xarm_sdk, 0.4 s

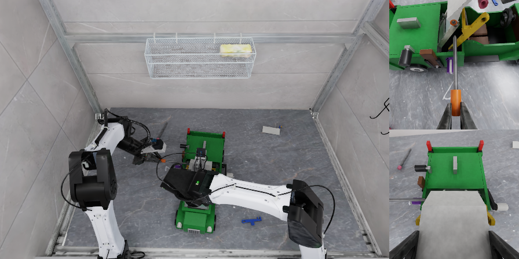R 279 50 167, 74 -9 -67, -14 -99 -1, 83. L 366 210 126, -4 -71 -70, -99 13 -8, 12. Camera -111 65 899, 63 0 -78, 0 -100 0
right.set_servo_cartesian([279.1, 50.5, 167.1, -179.1, -48.0, -8.5])
right.set_gripper_position(757)
left.set_servo_cartesian([365.6, 210.2, 126.4, -173.3, -44.9, -102.4])
left.set_gripper_position(112)

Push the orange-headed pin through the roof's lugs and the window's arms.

right.set_servo_cartesian([278.5, 49.0, 156.3, -180.0, -47.2, -7.5])
right.set_gripper_position(386)
left.set_servo_cartesian([365.6, 210.2, 126.6, -173.3, -44.9, -102.3])
left.set_gripper_position(0)
